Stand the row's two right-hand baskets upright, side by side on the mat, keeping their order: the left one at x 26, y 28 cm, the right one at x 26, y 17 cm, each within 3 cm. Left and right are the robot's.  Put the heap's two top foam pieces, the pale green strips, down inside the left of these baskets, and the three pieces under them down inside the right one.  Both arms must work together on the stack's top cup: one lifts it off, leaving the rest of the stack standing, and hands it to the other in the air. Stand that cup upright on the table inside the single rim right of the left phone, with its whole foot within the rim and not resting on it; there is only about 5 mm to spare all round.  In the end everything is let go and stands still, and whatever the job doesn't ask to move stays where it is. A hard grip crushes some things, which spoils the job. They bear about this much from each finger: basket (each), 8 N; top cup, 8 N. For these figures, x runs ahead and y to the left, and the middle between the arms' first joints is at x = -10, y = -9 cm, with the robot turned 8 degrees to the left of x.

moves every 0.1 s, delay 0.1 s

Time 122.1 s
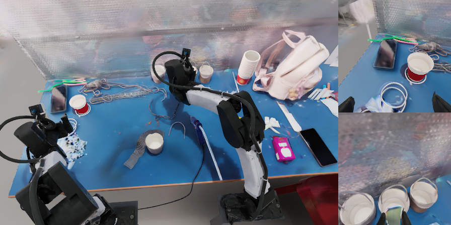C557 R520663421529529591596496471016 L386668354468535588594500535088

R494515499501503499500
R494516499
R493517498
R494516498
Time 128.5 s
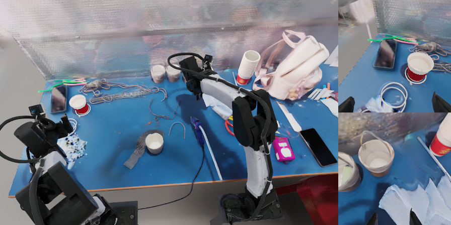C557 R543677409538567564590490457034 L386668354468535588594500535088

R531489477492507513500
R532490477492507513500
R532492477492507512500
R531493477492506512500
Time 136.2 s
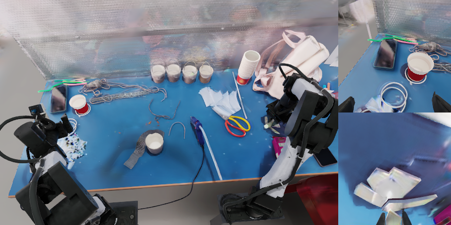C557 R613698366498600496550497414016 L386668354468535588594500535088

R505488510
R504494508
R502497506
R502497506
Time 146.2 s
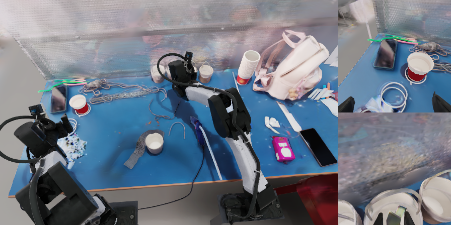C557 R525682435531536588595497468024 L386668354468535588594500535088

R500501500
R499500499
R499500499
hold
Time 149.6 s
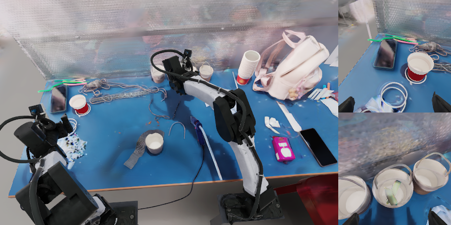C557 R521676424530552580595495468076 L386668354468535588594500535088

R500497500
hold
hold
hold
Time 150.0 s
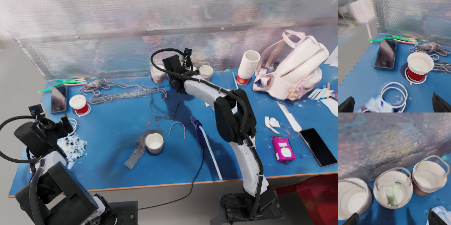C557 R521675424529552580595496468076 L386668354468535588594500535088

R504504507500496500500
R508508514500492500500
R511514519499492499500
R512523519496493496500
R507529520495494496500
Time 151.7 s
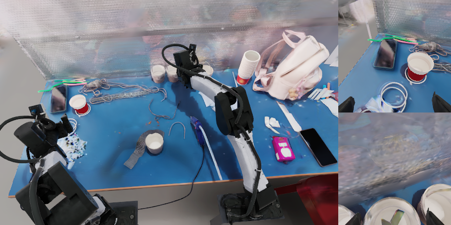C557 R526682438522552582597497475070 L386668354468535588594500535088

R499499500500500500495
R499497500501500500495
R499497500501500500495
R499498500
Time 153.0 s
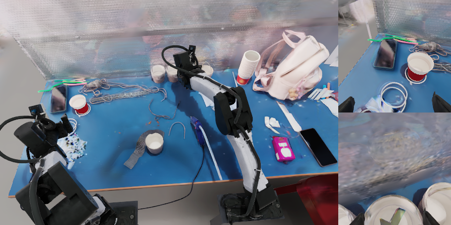C557 R526683438522553582597496476063 L386668354468535588594500535088

R496466492
R496462491
R494458490504500502500
R493459493505500502500
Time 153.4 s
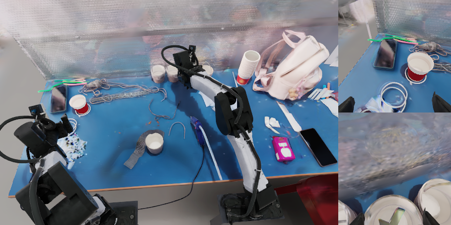C557 R527682436523555580597493476063 L386668354468535588594500535088

R494464494505500502500
R495471495504500502500
R496475496504500502500
R496475496504501502500
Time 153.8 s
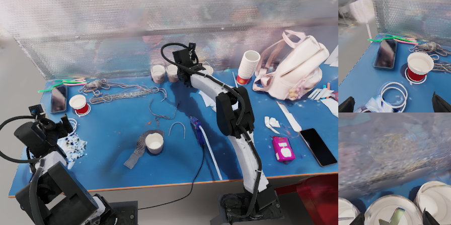C557 R526678436523555581597494476063 L386668354468535588594500535088

R496475496504501502500
R496478496503501502500
R498484498
R500493499
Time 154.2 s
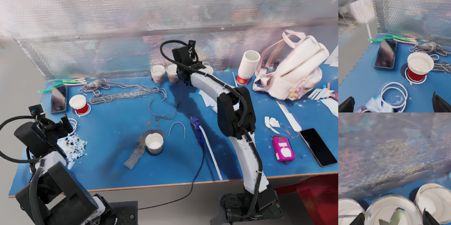C557 R525673435522553582597496476063 L386668354468535588594500535088

hold
hold
hold
R493499489
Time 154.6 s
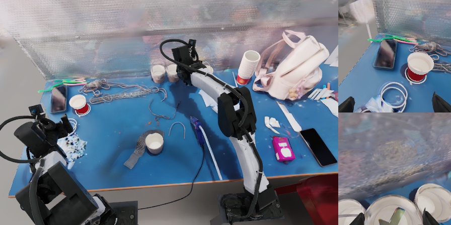C557 R525672435523553582597497475063 L386668354468535588594500535088

R485497477
R478497468500498499500
R473498465
R472502468500495500500
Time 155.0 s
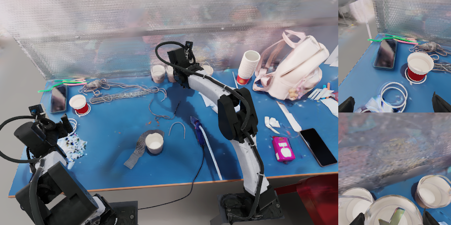C557 R520670428521552583597497477063 L386668354468535588594500535088

R473506472499494500500
R471508476499491499500
R468508478499490499500
R465509478498487498500
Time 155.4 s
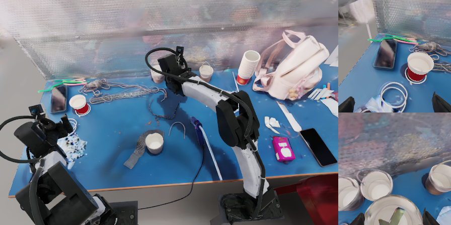C557 R510668419515551585599498484063 L386668354468535588594500535088

R463510479498485498500
R461510480497483498500
R460511480497482498500
R459511480497482498500
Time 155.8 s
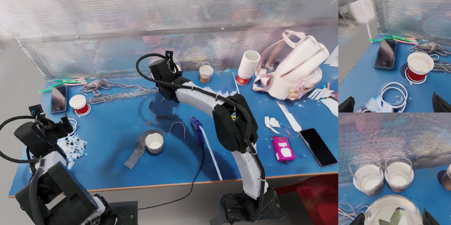C557 R498668413504550586600499496063 L386668354468535588594500535088

R458511479497481497500
R458511479497481497500
R458511479497481498500
R458512479497481498500
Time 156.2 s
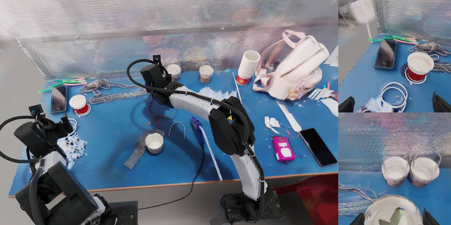C557 R485668407491551586599498512063 L386668354468535588594500535088

R457511479498481498500
R456511480498481498500
R454512480498481498500
R453512481498481498500
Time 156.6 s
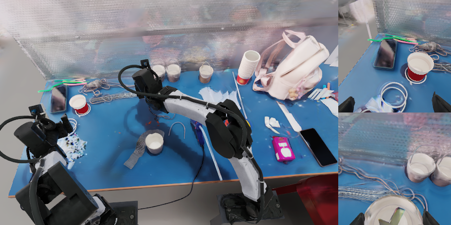C557 R473667400477551583596498527063 L386668354468535588594500535088

R453517482498480498500
R453524482497480496500
R453532481496480495500
R453535480496480495500
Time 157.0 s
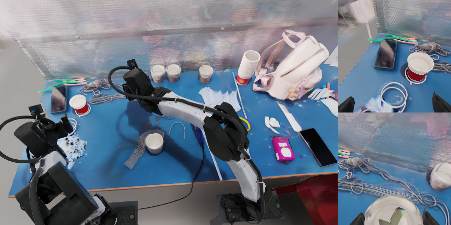C557 R460662394463548579591500542063 L386668354468535588594500535088

R453535479496480494500
R453534479496480494500
R453534479497480495500
R454536478497480495500
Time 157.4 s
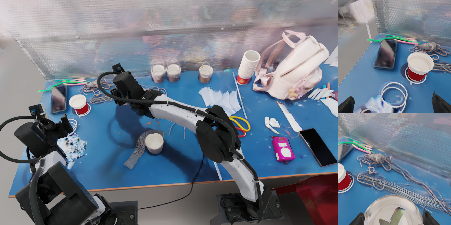C557 R447662388451548572583499556063 L386668354468535588594500535088

R455540477497479495500
R456544477497479494500
R458547477496480494500
R469544482496484494500
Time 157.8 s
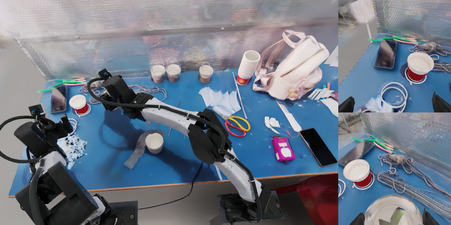C557 R435664383440548564573499569063 L386668354468535588594500535088

R474544483497485495500
R477542485497487496500
R477542486498487496500
R479540487498489496500
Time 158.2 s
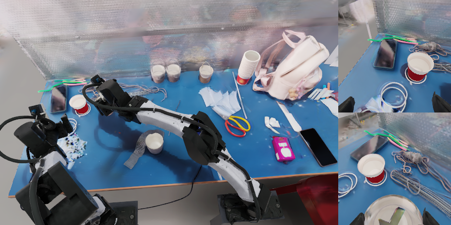C557 R428668379435550557565499576063 L386668354468535588594500535088

R482540488498490496500
R485539490498491496500
R487539492498492496500
R489538493497492496500
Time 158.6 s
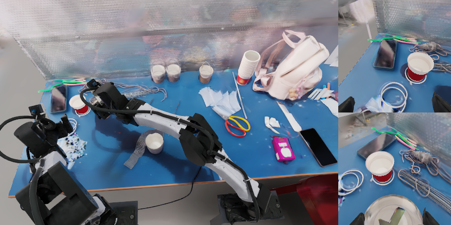C557 R425671376432550554561498579063 L386668354468535588594500535088

R490539493497493497500
R492539493498494497500
R493542494498495496500
R495546493496495494500
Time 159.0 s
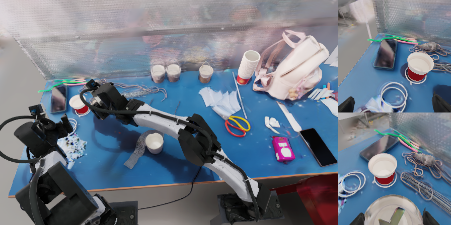C557 R423671376430548553560499580063 L386668354468535588594500535088

R496548492496495494500
R496546493496495494500
R497545493496495494500
R497545493496495494500
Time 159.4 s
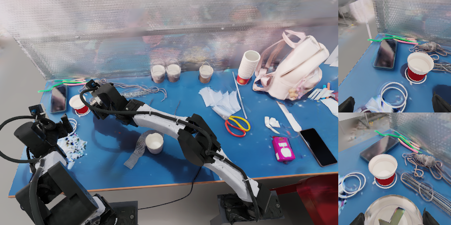C557 R423671376430547553560499580063 L386668354468535588594500535088

R497545493496495494500
R498541493496496494500
R499528495497497496500
R499509497
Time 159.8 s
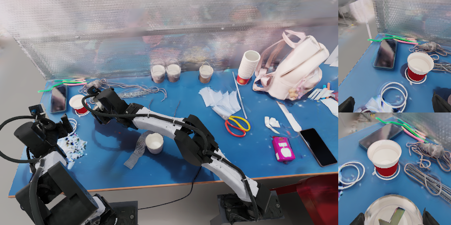C557 R423681375431553549557499582063 L386668354468535588594500535088

R499497499
R499498499
R500498500
R500498500
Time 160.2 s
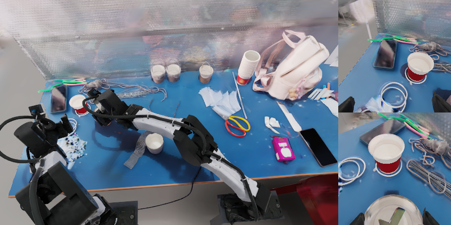C557 R422683374430553548556499583063 L386668354468535588594500535088

R500498500
R500498500
R500498500
R500498500
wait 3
R500498500500500500523
R500498500501500500523
R500498500501500500512
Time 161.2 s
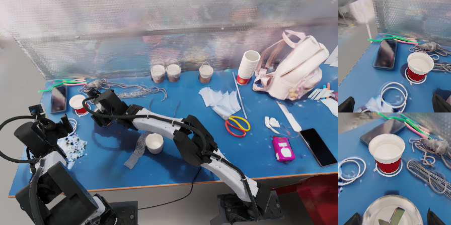C557 R422683374430553548556499583079 L386668354468535588594500535088

R501498501
R501497502
R501497502
R501496502
R501497502
R506491497
R511486493
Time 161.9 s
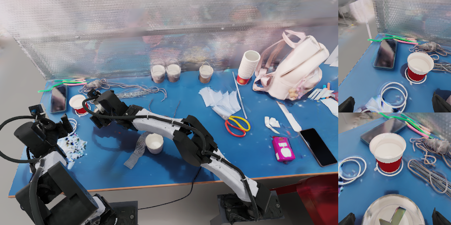C557 R422684374430554548556499583085 L386668354468535588594500535088

R519474488
R521455486502500503500
R523444484503500505500
R524444483503500505500
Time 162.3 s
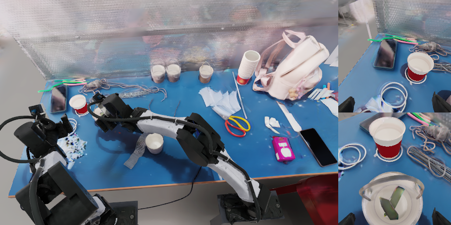C557 R429684369432557546555498583085 L386668354468535588594500535088

R529455485501504502500
R532465487499508500500
R538475494497515498500
R542481499496520497500
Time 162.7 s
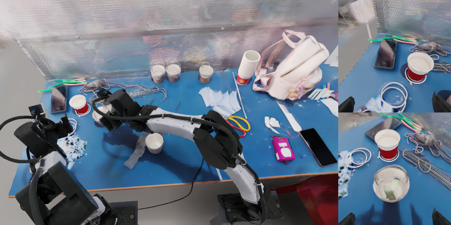C557 R439672364433557548558498582085 L386668354468535588594500535088

R545483504495525497500
R547483507495527497500
R548483508496528498495
R549482509496529499495
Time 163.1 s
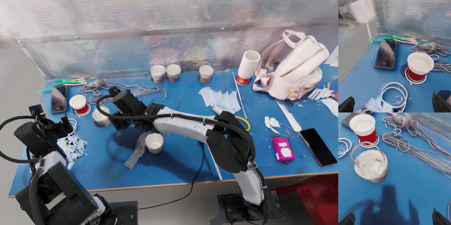C557 R452671364450565556573498568085 L386668354468535588594500535088

R550483509496530499495
R551484510496530500495
R551483512496530501495
R551482511497530502495
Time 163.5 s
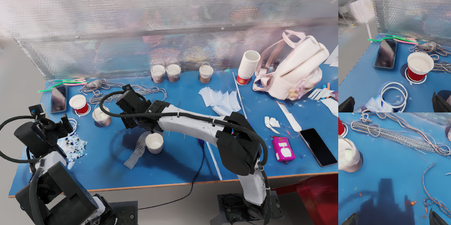C557 R466670363470573561587496549077 L386668354468535588594500535088

R551481513497531503495
R551480515498532504495
R549478515498532505495
R548477514499531506495
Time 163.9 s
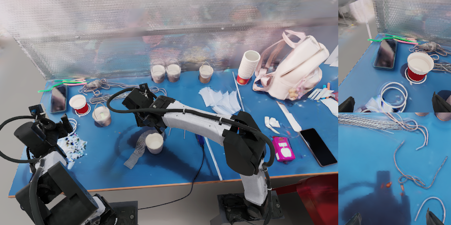C557 R482672363491580559597493525070 L386668354468535588594500535088

R547476513500531507495
R547477512500530507495
R546479512500530507495
R547481511500530507495
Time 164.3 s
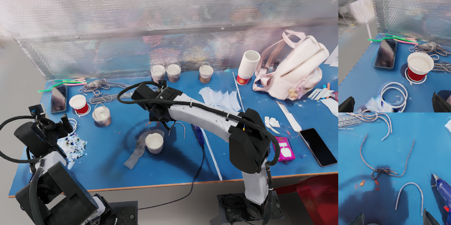C557 R497671364507585553600492498063 L386668354468535588594500535088

R546482510500530507495
R546483509500530507495
R545485508500529507495
R544487507499529508495
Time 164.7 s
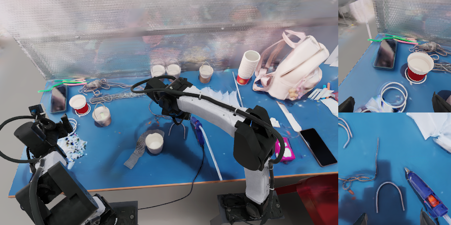C557 R513671365521587544595491471056 L386668354468535588594500535088

R544489505499528509495
R544490503499528509495
R545493501498528508495
R547497498497527507495
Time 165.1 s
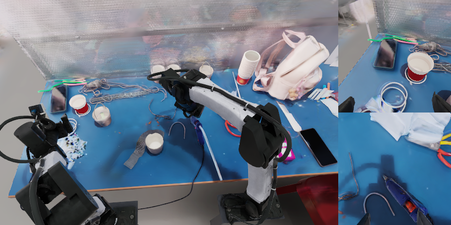C557 R527670367527590534584495446049 L386668354468535588594500535088

R546501497496527507495
R546501496496527507495
R546501496497527507495
R546501495498527508495
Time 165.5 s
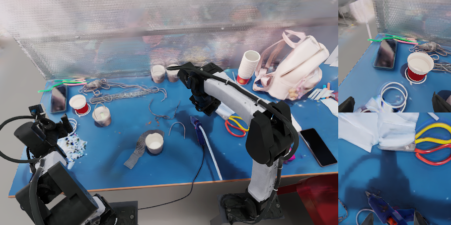C557 R541671368529593522567497426042 L386668354468535588594500535088

R545501494498526507495
R544501494498526507495
R544503494498526507495
R544504493498526508495
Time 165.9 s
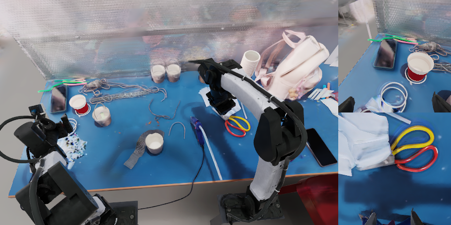C557 R555674367527596511546498411035 L386668354468535588594500535088

R544504493499526508495
R543504493499526507495
R542504493500526507495
R541506494501526507495
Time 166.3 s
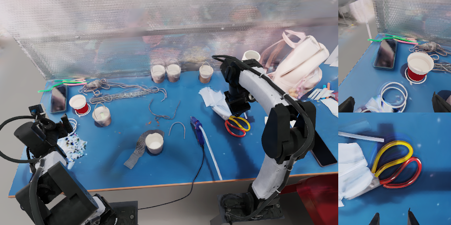C557 R570677365522598501521496402028 L386668354468535588594500535088

R541507495501526507495
R541507494502525507495
R541508494502525507500
R540510493501525507500
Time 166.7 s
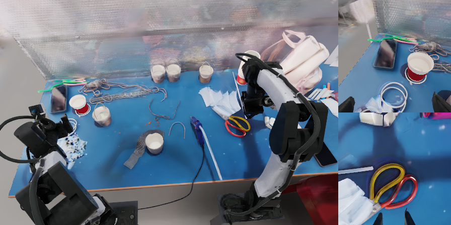C557 R584680364515599497494498400022 L386668354468535588594500535088

R539511494502526506500
R538515494501526506500
R538519492500526506500
R538523491500526506500
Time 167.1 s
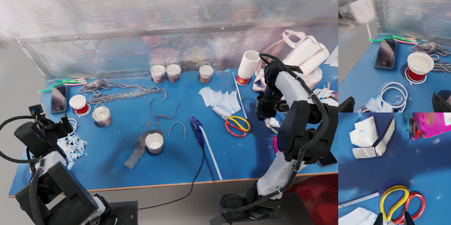C557 R597682363508600498469501405021 L386668354468535588594500535088

R536527489499525506500
R531526489498523506500
R523521491498518505500
R518520492498516504500
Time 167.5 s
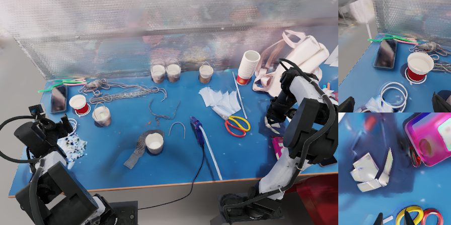C557 R609688361504600499447501415021 L386668354468535588594500535088

R516519492498514504500
R515518491498513503500
R513517491498512503500
R511515492498510503500
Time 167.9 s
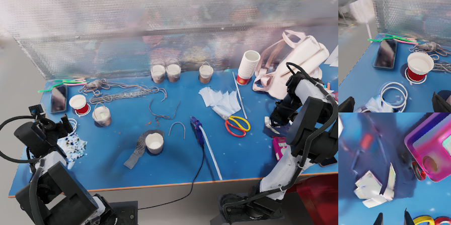C557 R613692360502600500438501422021 L386668354468535588594500535088

R508513493497508503500
R508512493497508503500
R508513494498508502500
R510513494498508502500
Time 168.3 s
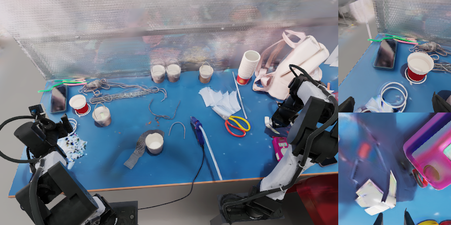C557 R615694360501600500433501426021 L386668354468535588594500535088

R509514492497508503500
R507512493497507503500
R505510494497505502500
R504509495498504502500
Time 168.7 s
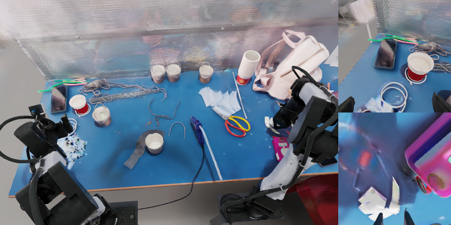C557 R617695359500600500430500429021 L386668354468535588594500535088

R504508495498504502500
R503508494497504502500
R503508494497503502500
R502507495497503501500
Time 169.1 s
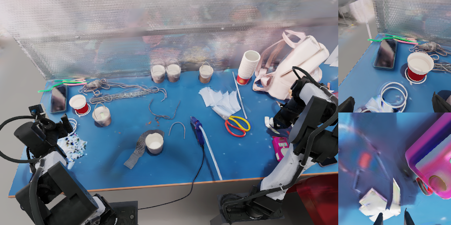C557 R617696359500600500429500430021 L386668354468535588594500535088

R501504496
R500501498
hold
hold
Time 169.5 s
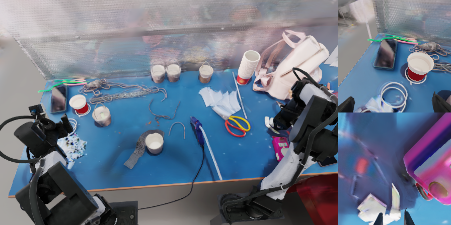C557 R618697359499600499427498431021 L386668354468535588594500535088

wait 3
R501501498495500495500
R500502497491500491500
R502504496488500488500
R502504500488499486500
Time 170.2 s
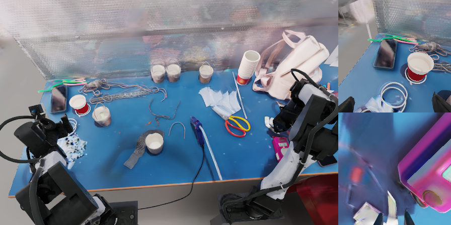C557 R618699356501600492426496433021 L386668354468535588594500535088

R504505503492499488500
R505506504496499491500
R504505505499499494500
R502505505500499496500
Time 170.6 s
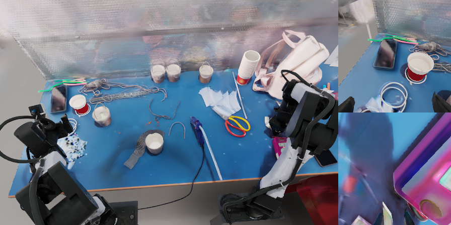C557 R618702355509598482426495433021 L386668354468535588594500535088

R500504505500499497500
R499504504500498497500
R499504504500498497500
R498503503500498498500
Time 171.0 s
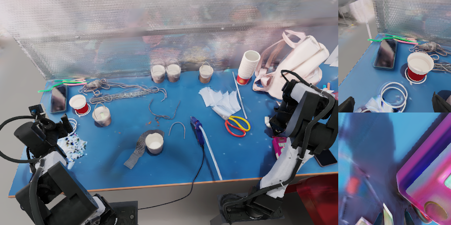C557 R619702355510598483425496434021 L386668354468535588594500535088

R498504503
R498504503
R498503502499498499495
R497503502499499500495
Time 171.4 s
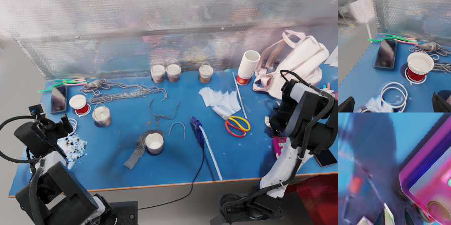C557 R619702356513598483426498433020 L386668354468535588594500535088

R496503501499499501494
R496503500499499501494
R495503500500499502494
R495503499
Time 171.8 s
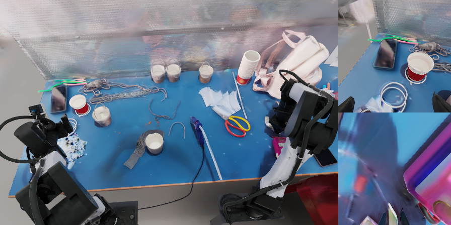C557 R620702356515597483426500432012 L386668354468535588594500535088

R495503498
R495503498
R496503498
R496503498
R496502498
R496502498
R496503499
R496502499
R498498499
R499494500499501502500
R501486504
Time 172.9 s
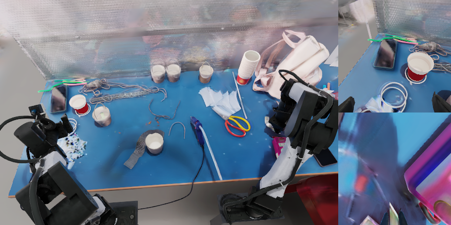C557 R620702356515597483426500432009 L386668354468535588594500535088

R503478507
R507474511503500499500
R511471515505500497500
R512475513506500495500
